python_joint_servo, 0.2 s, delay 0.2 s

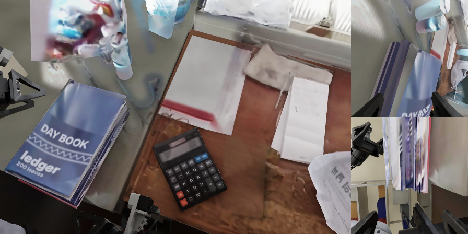R joints 76 111 22 77 6 87, 109 169 53, 33 92 -22, -1 -23 -97, 92. L joints 49 107 82 -71 49 25, 304 394 121, 51 -55 -66, 24 -65 72, 69. Camera 112 -23 697, 40 15 -90, 34 -94 0
right.servo_j([1.333, 1.944, 0.382, 1.349, 0.098, 1.515])
right.gripper.move(0.092)
left.servo_j([0.858, 1.869, 1.430, -1.240, 0.847, 0.428])
left.gripper.move(0.069)

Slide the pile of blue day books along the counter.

left.servo_j([0.430, 1.945, 1.843, -1.288, 0.243, 0.297])
left.gripper.move(0.054)
